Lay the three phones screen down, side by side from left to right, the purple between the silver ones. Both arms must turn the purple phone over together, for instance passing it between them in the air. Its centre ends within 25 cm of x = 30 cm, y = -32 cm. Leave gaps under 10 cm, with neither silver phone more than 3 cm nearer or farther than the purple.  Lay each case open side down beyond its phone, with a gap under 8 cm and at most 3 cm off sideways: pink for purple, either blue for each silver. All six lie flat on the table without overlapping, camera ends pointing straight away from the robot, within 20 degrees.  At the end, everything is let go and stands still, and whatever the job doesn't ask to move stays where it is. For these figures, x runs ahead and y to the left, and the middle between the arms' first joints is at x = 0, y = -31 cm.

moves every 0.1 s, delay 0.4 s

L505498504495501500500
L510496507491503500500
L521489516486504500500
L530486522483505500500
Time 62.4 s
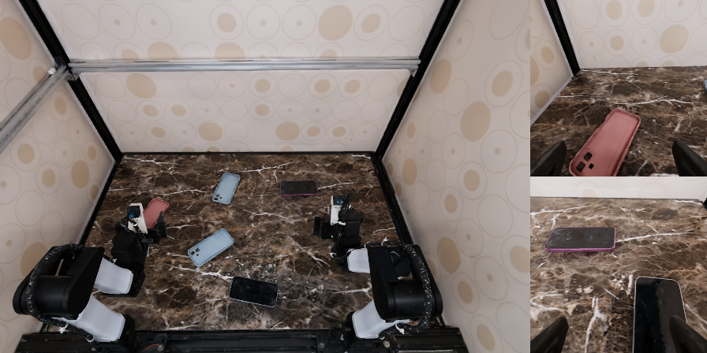C550 R559704380497553585600500504095 L404690373485518597599508514095

L527496518481504500500
L525507514478503500500
L525511513476502501500
L525505513479502501500
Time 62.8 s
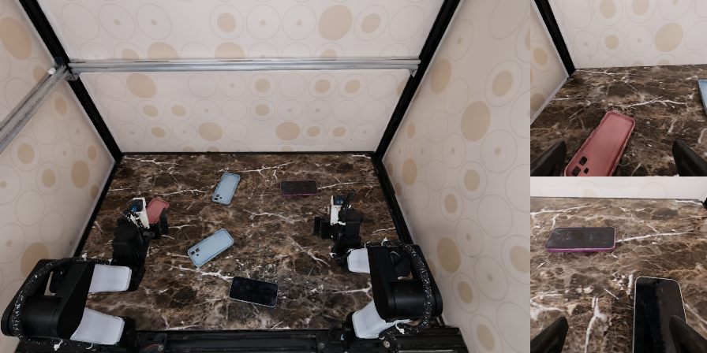C550 R559704380497553585600500504095 L409685377488522597599509510095

L528503517479502501500
L528507516478502501500
L525509513480502501500
L526510513480502501500
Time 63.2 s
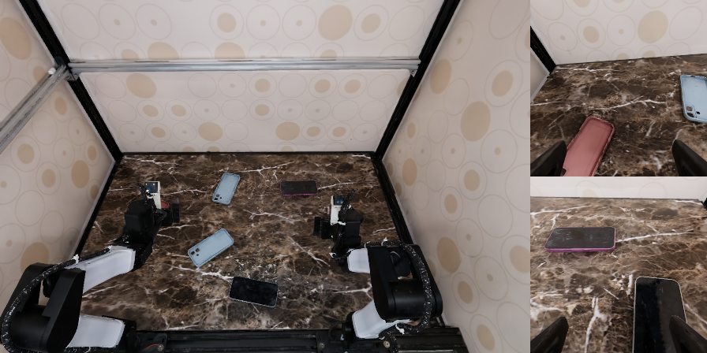C550 R559704380497553585600500504095 L419682384494538592599510502095

L528511513479502501500
L526509513481502501500
L528511513481503501500
L529514512479503501500
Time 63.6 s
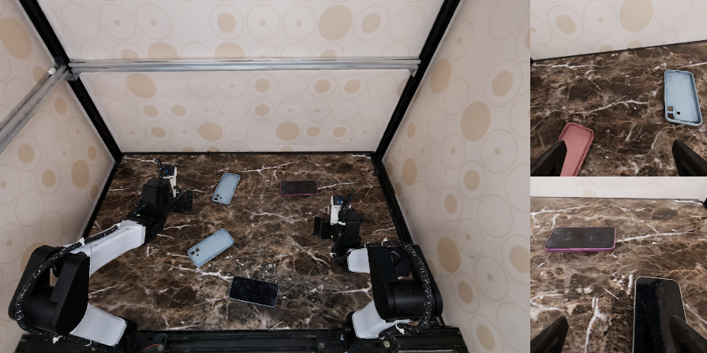C550 R559704380497553585600500504095 L429681392498554584599510495095

L527514511481503500500
L529517510481504500500
L530520508480504500500
L528518509481504500500
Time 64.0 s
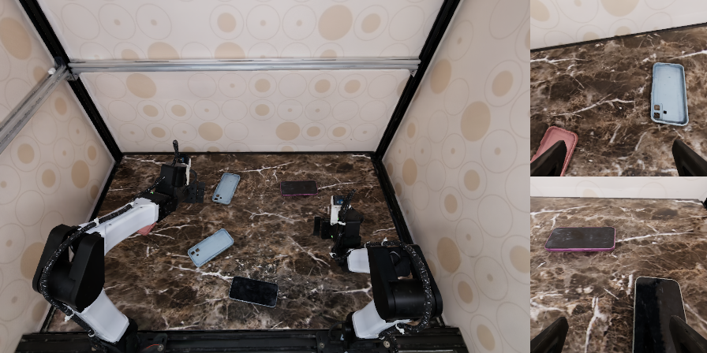C550 R559704380497553585600500504095 L437683399500566575599510491095

L530521508480505500500
L528522505479505500500
L526521505480504500500
L522522500479504501500
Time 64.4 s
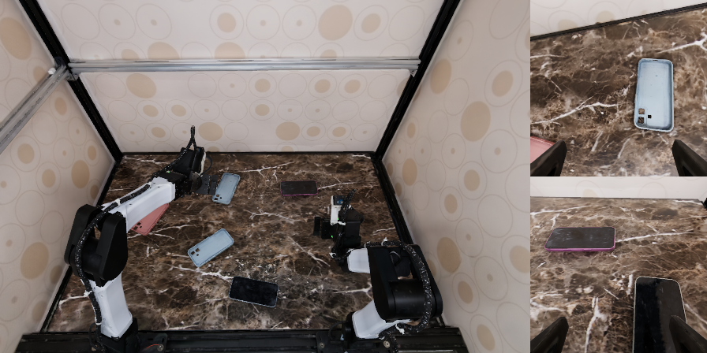C550 R559704380497553585600500504095 L447687406503576564599508486095

L517522495479504501500
L513520492481504501500
L508518488483503502500
L504517486486502502500
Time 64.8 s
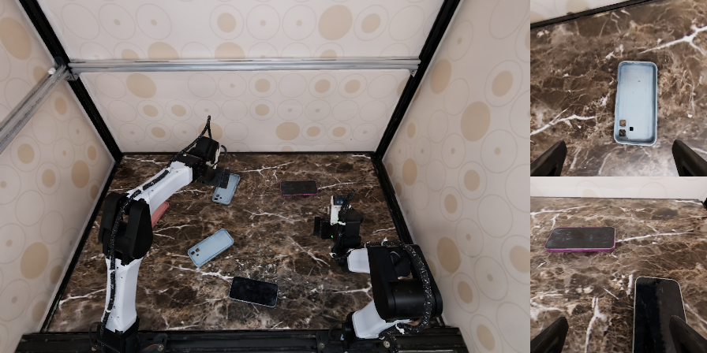C550 R559704380497553585600500504095 L456692414507585553598504480095

L502515487489502502500
L502514489491502501500
L503513492492502501500
L502510494494501501500
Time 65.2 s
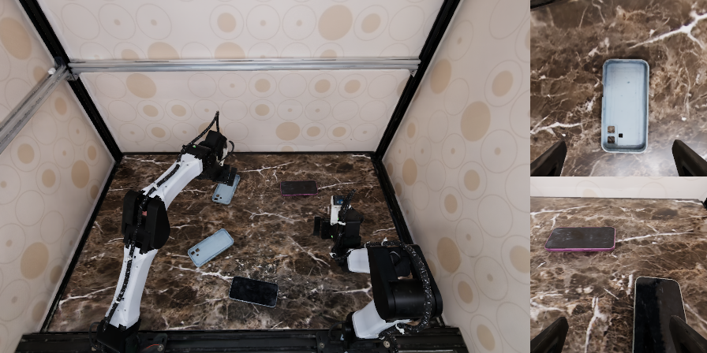C550 R559704380497553585600500504095 L460696417508591542597502477095

L501510494495501501500
L500511493495501501500
L501509494496501501500
L501509494496501501500
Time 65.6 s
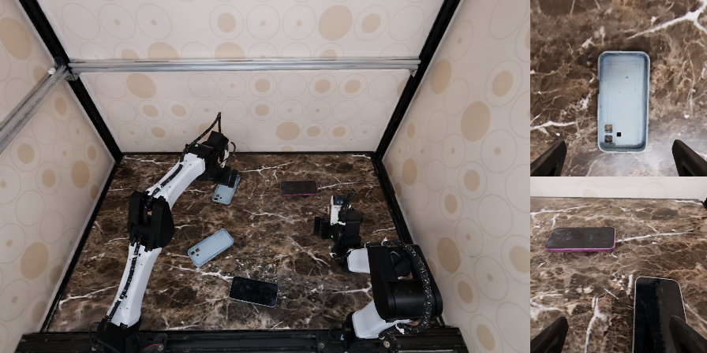C550 R559704380497553585600500504095 L461699416508593537597501476095

L500508494496501501500
L501507494496501501500
L501507494496501501500
L500505494497501501500
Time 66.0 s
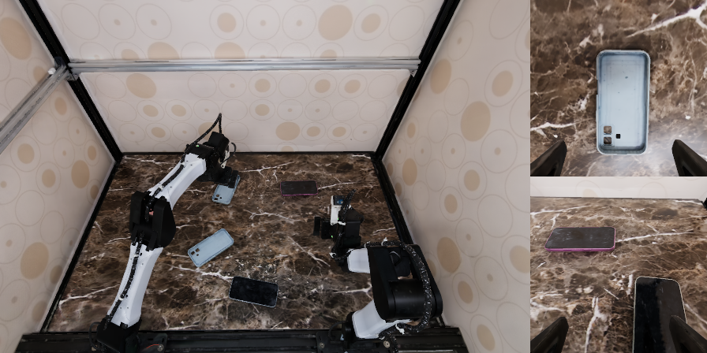C550 R559704380497553585600500504095 L461701416508593536597501476095

L500502495
L501499497
L501499497
L501499498
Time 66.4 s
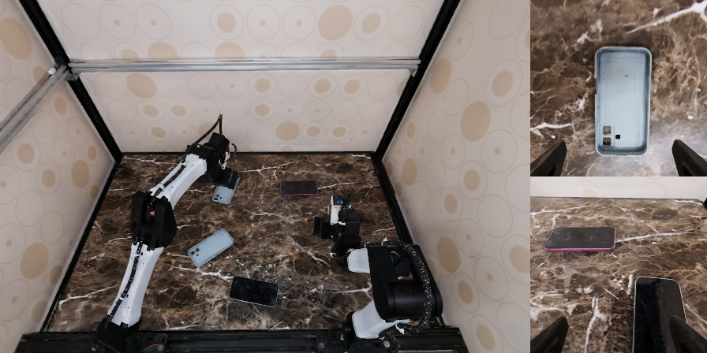C550 R559704380497553585600500504095 L461702416508594534597501476095

hold
hold
L499498500
hold
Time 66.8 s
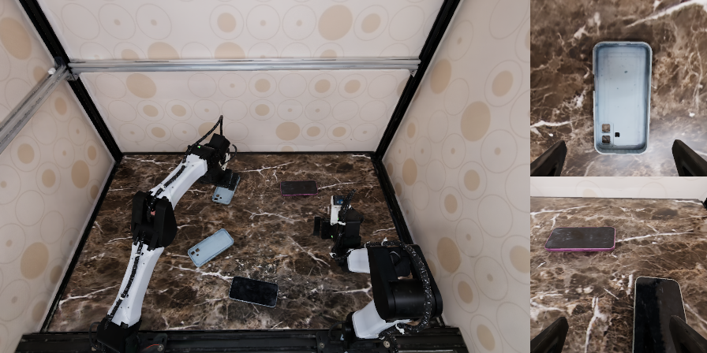C550 R559704380497553585600500504095 L461703415508594532597501476095

L499498500
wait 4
L499498500
L499498501
L500497501
L500496502
L500496501
L500496502
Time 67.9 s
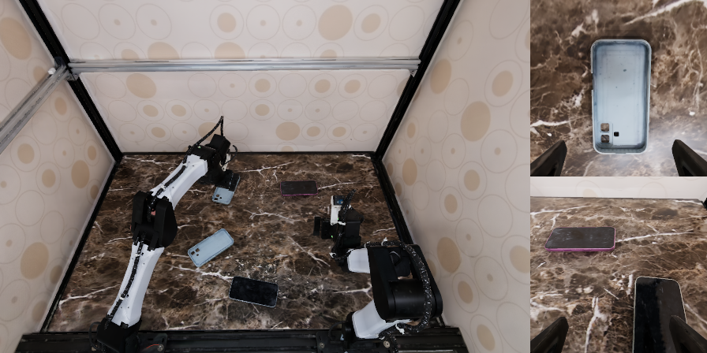C550 R559704380497553585600500504095 L461704414507595532597501475095

L500496501
L502507502
L503516502
L503517501
L504517503
L505513506
L506514506
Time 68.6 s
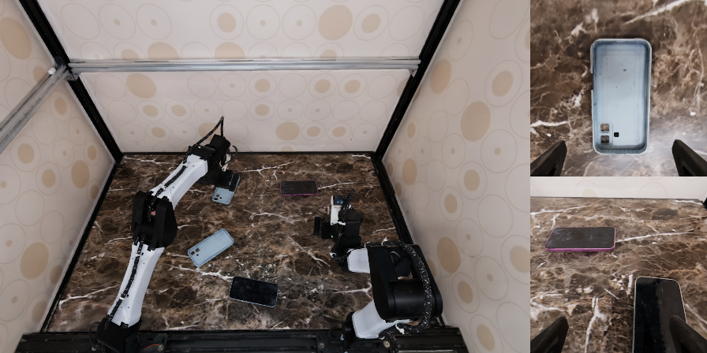C550 R559704380497553585600500504095 L461705414507595532597501475095

L505516503
L504516503
L505516503
L504519503
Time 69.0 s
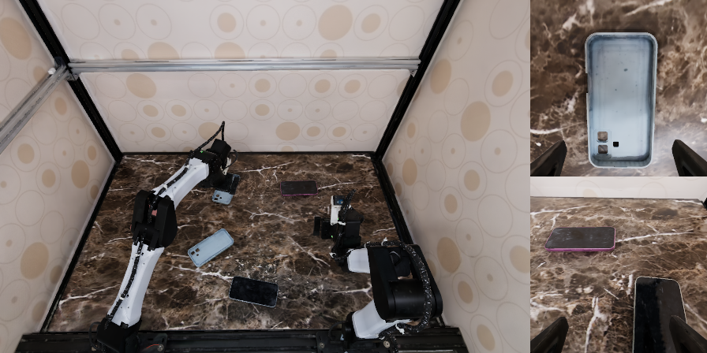C550 R559704380497553585600500504095 L462709415507594532597501475095

L504522502
L504525502
L503526501
L503526500497499501500
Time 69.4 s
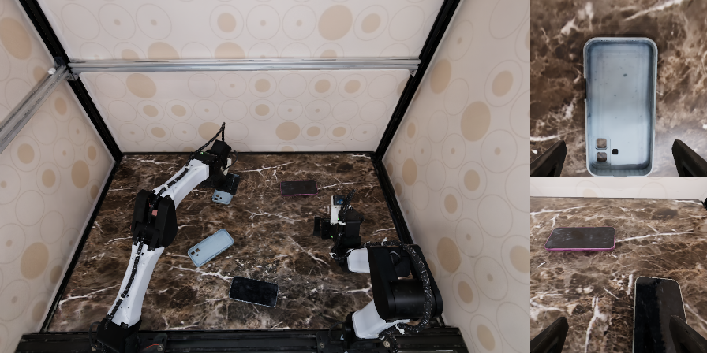C550 R559704380497553585600500504095 L462710416508594534597501475095

L502524499497499501500
L503522499497499501500
L503520500
L503520499
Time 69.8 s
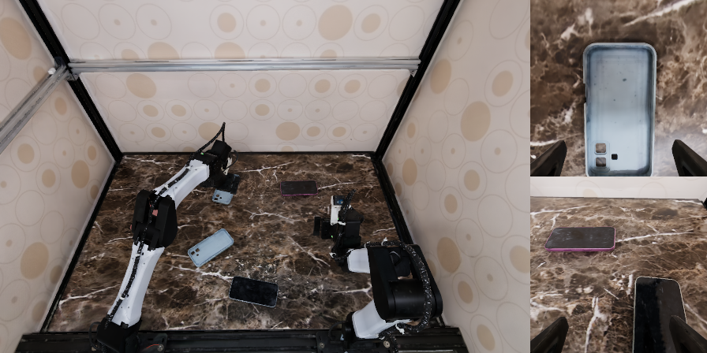C550 R559704380497553585600500504095 L462711417509593535597500475095

L503516499
L502508500
hold
L501497502
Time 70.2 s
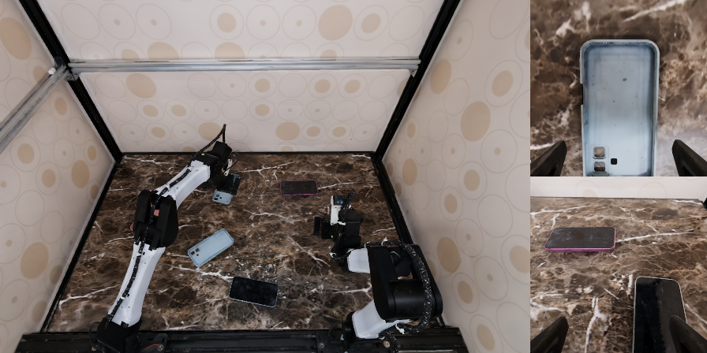C550 R559704380497553585600500504095 L463714417508594533597501475095

L500497501
hold
hold
L499499500500500500461
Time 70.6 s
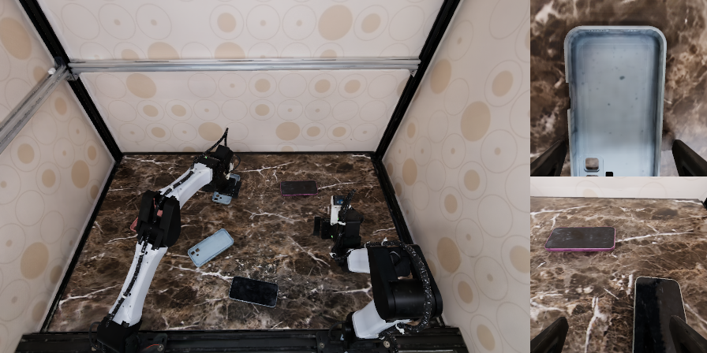C550 R559704380497553585600500504095 L463717416508595532597501475095

L499499500500500500461
L499499500500500500479
L499499500500500500483
L499499500500500500483
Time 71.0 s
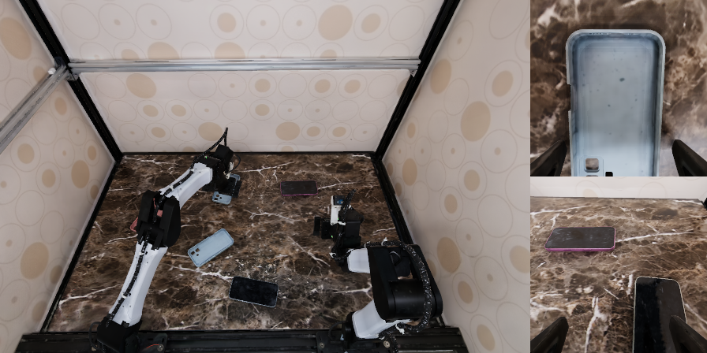C550 R559704380497553585600500504095 L463717416508594532597500476086

L499499500500500500483
L499490500
L499481500
L500467499502502500490
L500457498504504500490
L499462495503504500490
L500452490510509500490
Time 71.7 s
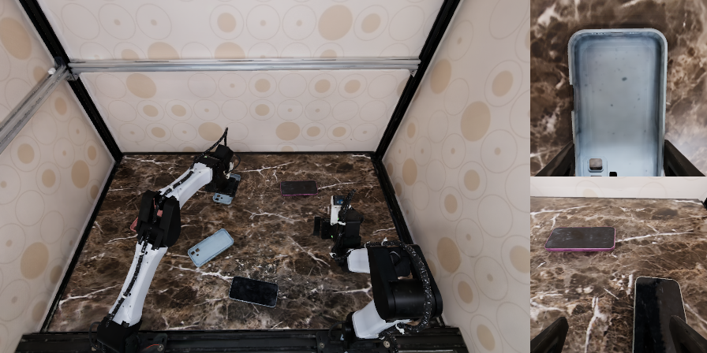C550 R559704380497553585600500504095 L463716416508594532597500476074

L503442487517514499490
L505445483522518499490
L512449490527520498490
R496497498497498504500 L514459493529521498490
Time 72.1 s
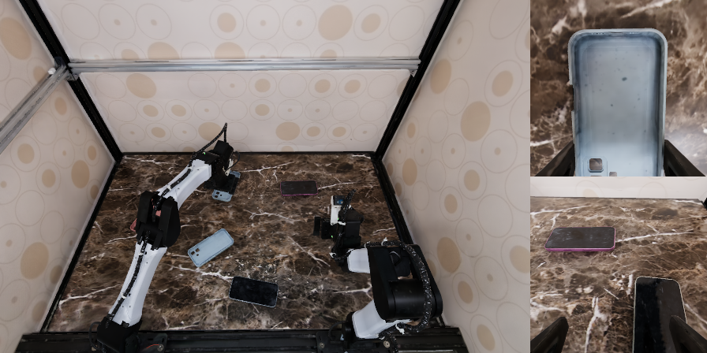C550 R559704380497553585600500504095 L463711416508594532597501474074

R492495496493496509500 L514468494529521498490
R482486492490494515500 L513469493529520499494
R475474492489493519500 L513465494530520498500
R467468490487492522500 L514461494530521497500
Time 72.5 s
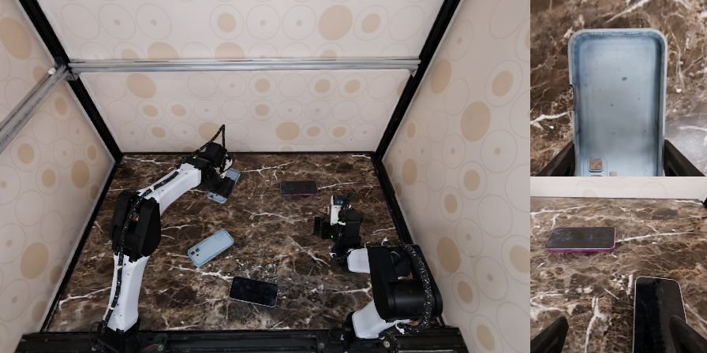C550 R559704380497554584600500504095 L463699407513589543592505461068

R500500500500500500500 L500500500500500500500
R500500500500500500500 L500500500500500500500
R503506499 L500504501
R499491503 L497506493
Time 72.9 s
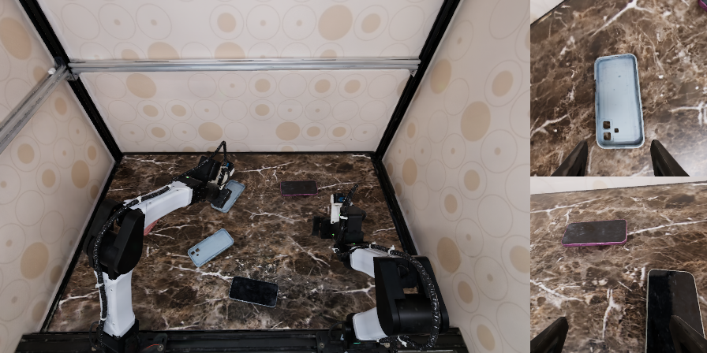C550 R555700378486560579599512508095 L464696400522580556583515446057

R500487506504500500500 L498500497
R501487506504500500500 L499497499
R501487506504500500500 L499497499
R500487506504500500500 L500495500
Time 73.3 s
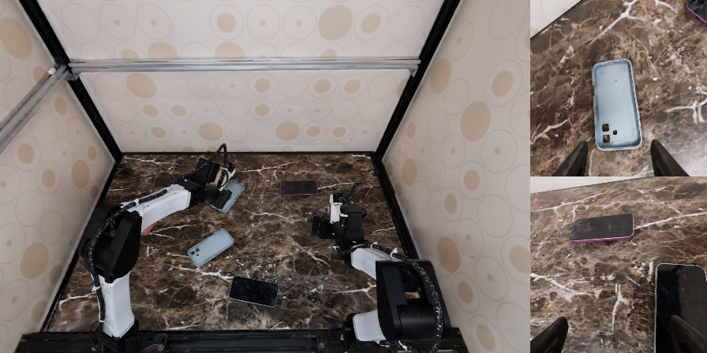C550 R554702376484563576598516508095 L465696400523579557582516445057

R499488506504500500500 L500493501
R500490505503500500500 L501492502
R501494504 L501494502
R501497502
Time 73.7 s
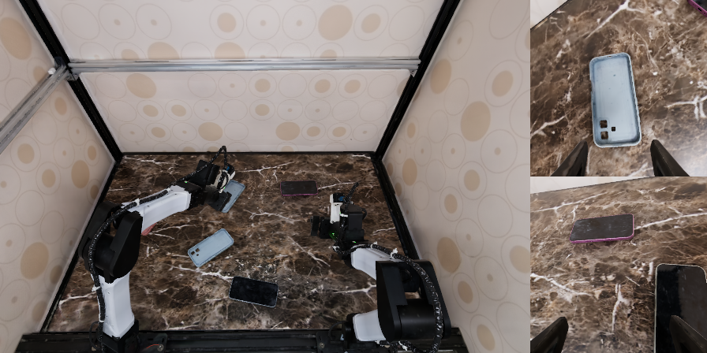C550 R554701376484562577598516508095 L464698399523580556582516444057

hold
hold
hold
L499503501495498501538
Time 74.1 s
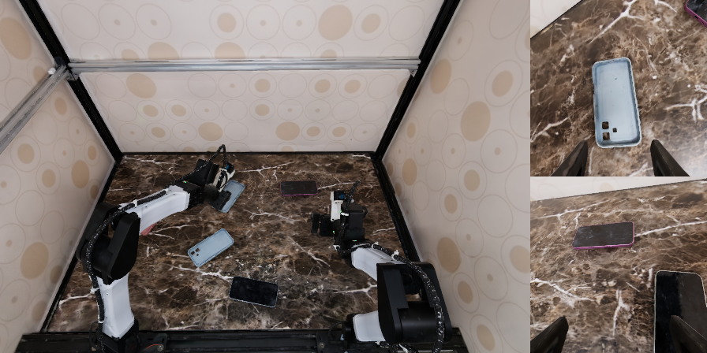C550 R554699378483560578598515509095 L464695399524578558582516445057

L499503503490496501538
L497504508483494501520
L496510512478491502500
L493524506472490503500
L489533499469489504500
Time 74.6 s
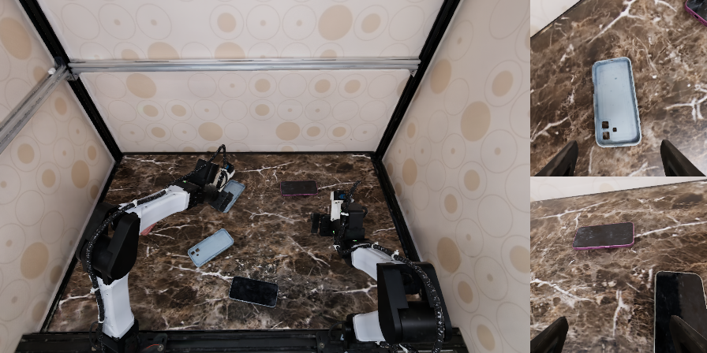C550 R554699378483560578598515509095 L464695399523579557582516445084

L487533490473491503500
L489531486478493503500
L491527485483496502500
L494524492488496501500
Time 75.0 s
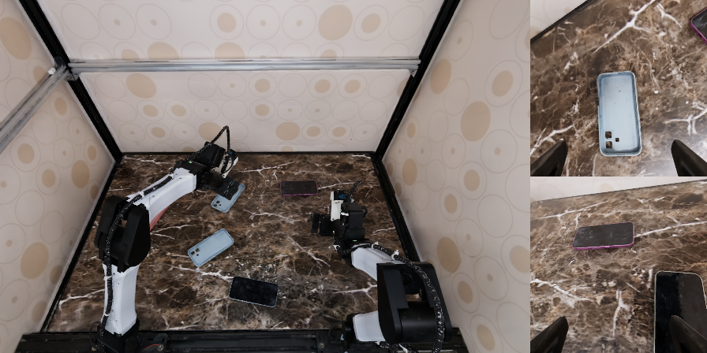C550 R554699378483560578598515509095 L467691407520585549585510448094

L495523496490497501500
L495523498492497501500
L496523499493497500500
L496520499494497500500
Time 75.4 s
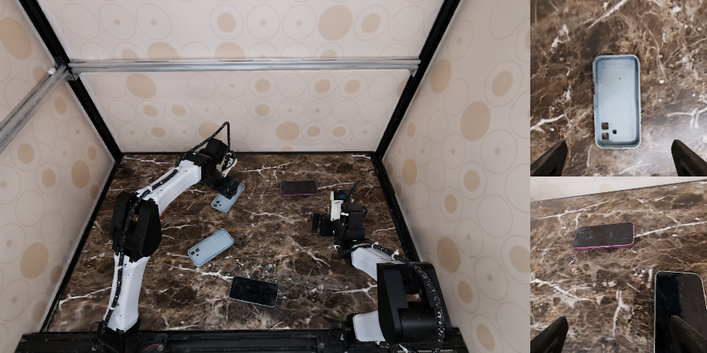C550 R554699378483560578598515509095 L465696406516592537587504451094

L496518499494497500500
L495517499494498500500
L495517499494498500500
L496515499495498500500
